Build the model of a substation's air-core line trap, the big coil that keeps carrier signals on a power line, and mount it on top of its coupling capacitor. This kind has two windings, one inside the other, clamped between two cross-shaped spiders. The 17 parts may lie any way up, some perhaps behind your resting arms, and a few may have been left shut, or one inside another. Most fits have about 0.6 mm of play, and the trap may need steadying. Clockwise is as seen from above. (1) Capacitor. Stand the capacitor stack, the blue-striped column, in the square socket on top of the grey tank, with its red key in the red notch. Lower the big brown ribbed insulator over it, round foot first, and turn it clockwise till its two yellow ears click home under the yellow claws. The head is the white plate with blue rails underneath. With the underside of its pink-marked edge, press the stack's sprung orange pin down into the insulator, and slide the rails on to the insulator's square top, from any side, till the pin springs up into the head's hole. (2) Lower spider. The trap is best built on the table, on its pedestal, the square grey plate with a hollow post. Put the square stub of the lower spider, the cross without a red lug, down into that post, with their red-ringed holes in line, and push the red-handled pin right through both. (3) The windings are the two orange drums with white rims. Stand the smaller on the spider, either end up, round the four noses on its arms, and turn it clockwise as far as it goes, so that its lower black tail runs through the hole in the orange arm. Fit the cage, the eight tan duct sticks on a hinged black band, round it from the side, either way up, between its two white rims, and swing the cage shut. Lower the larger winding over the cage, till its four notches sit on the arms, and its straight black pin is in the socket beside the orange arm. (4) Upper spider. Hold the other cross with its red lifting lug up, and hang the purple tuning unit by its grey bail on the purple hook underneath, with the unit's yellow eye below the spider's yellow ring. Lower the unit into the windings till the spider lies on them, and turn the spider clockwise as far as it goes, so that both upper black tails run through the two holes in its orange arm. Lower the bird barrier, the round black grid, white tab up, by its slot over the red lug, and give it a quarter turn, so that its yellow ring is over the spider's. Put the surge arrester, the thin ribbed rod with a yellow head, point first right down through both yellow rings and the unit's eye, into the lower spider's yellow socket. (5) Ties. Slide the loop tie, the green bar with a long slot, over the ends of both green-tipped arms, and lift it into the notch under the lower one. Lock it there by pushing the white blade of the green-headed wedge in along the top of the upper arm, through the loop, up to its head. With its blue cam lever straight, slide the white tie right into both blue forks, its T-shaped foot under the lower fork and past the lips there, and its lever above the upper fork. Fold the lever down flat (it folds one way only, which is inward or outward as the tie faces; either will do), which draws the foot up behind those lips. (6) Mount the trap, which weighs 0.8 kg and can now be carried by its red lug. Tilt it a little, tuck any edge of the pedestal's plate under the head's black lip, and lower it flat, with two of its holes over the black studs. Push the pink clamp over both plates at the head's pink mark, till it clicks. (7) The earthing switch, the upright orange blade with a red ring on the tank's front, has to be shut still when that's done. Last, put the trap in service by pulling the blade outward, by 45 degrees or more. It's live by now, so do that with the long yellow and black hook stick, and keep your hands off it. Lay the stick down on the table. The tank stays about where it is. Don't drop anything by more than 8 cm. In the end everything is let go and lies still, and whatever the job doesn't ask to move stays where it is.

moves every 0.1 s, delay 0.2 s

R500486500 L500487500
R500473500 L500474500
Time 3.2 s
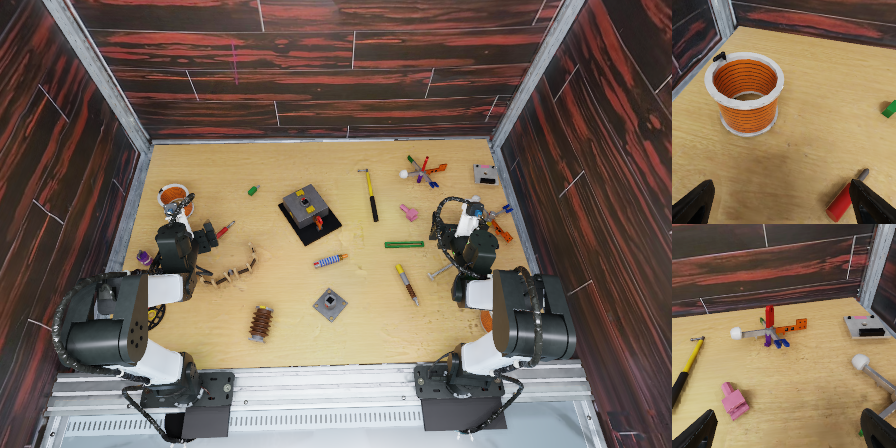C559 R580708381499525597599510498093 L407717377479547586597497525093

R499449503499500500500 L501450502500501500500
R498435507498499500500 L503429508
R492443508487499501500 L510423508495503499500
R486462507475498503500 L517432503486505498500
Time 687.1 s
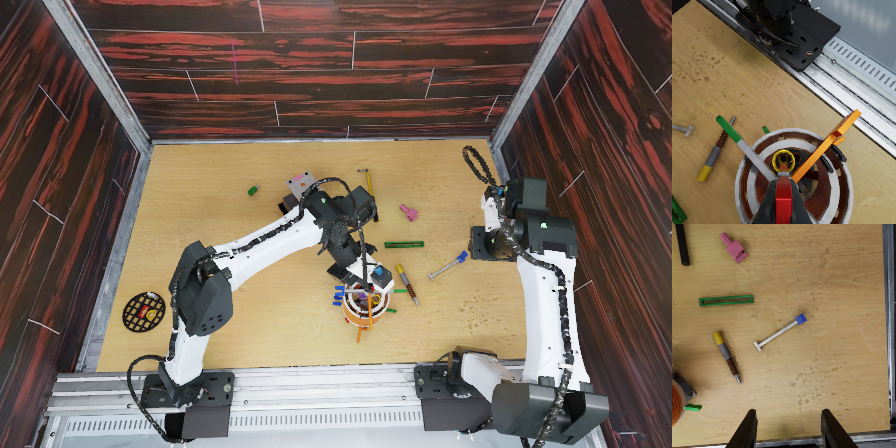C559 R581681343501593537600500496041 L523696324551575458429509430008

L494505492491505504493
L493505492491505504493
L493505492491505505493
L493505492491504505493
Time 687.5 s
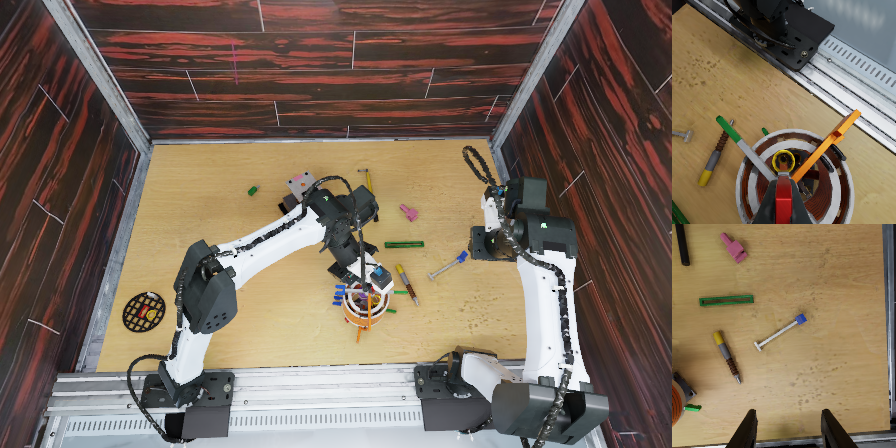C559 R581681343501593537600500496041 L523696324549575456426509433008

L493505493491504505493
L493505493491503505493
L493505493491502505493
L493505493491501504493
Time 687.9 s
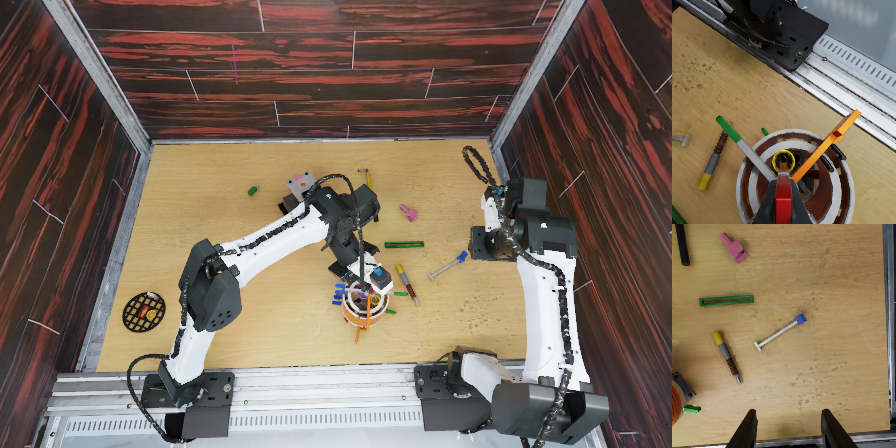C559 R581681343501593537600500496041 L523696324547575454424509436008

L494505493491500504493
L494505493491500504493
L494506493491500505493
L494505493491500504493
L494505493491500504493
L494505493491500504493
L494505493491500505493
L494505493491500505493
L494505493491500504493
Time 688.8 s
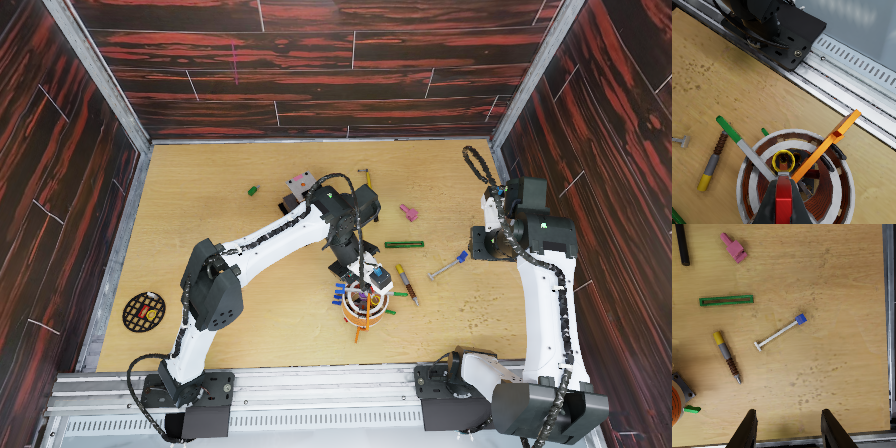C559 R581681343501593537600500496041 L523696324547575454423509437008

L494505493492500504493
L494505493492500504493
L494505493492500505493
L494505493492500505493
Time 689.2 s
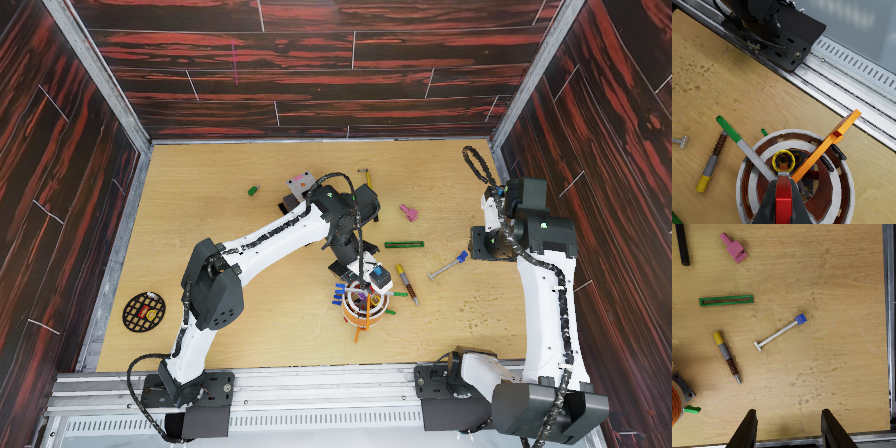C559 R581681343501593537600500496041 L523696324547575453423508437008

L494505493492500505493
L494505493493500504493
L494505493493500504493
L494505494494500504493
L494505494494500504493
L494504493494500504493
L494505493494500504493
L494504494494500504493
L494505494494500504493
L495505493494500504493
L495505494494500504493
L495505494494500504493
L494505494494500504493
L495505494494501504493
L495505493494501504493
L495504494494500504493
L494504494495500504493
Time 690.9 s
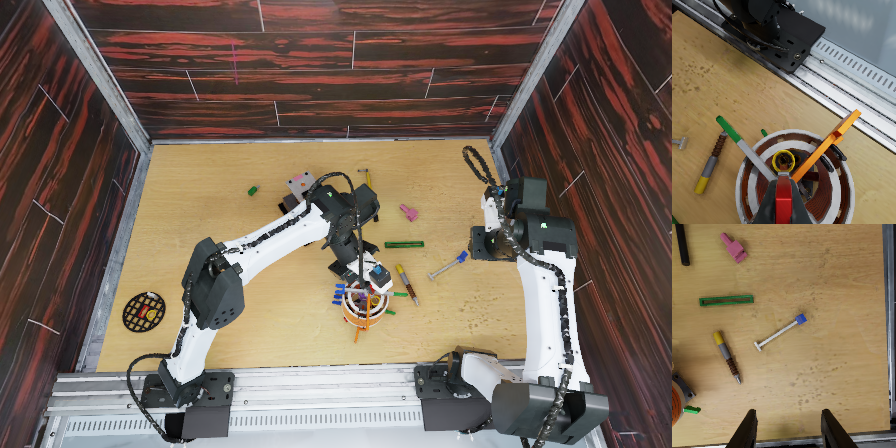C559 R581681343501593537600500496041 L523696324547574452423507436008

L494504494495500505493
L494504494495500505493
L494504494495500505493
L494504494495500504493
L494504494495500504493
L495504494495500504493
L495504495496500504493
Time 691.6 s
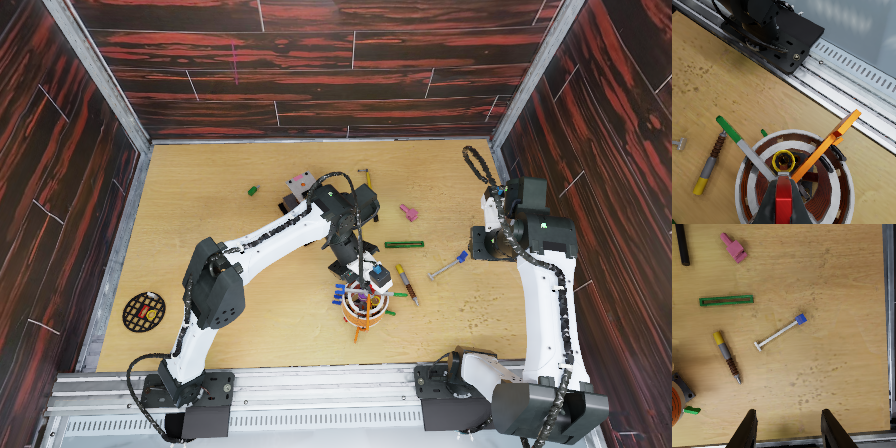C559 R581681343501593537600500496041 L523696323547574451423507437008

L495504495496500504493
L495504495496500504493
L496504495496500504493
L496504495496500504493
L496504496496500504493
L496504496496500504493
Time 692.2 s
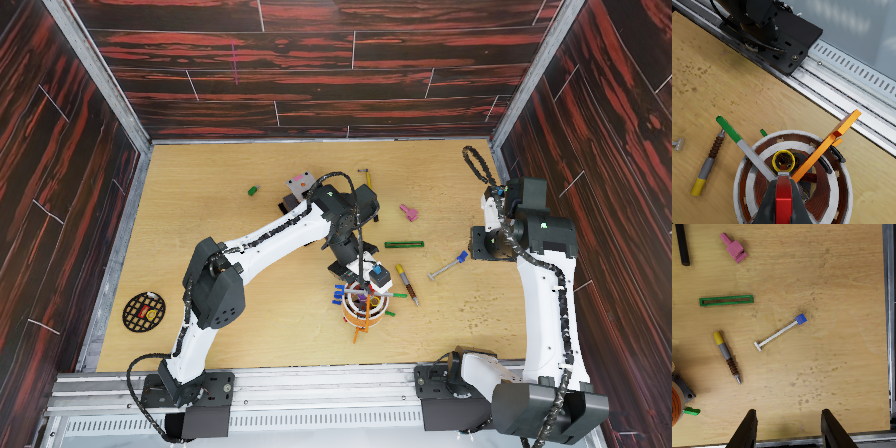C559 R581681343501593537600500496041 L523696323547573451423506437008

L496504495496500504493
L496504495497500503493
L496505496497500503493
L496505496497500503493
